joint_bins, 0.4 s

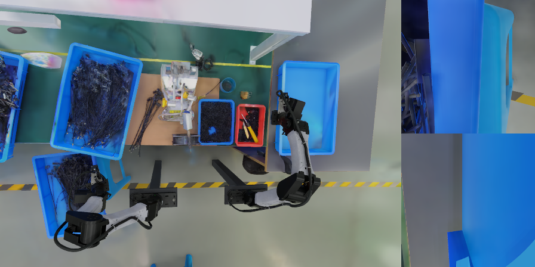R joints -14 119 83 -43 12 -17, 411 -367 28, 16 -25 -96, 1 -97 25, 31. L joints 83 132 37 21 7 76, 55 535 -160, 15 28 -95, 13 -96 -26, 11. Camera 422 185 1099, -9 -15 -98, 1 -99 15

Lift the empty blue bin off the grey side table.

128 128 128 128 128 128 87 128 128 128 128 128 128 0
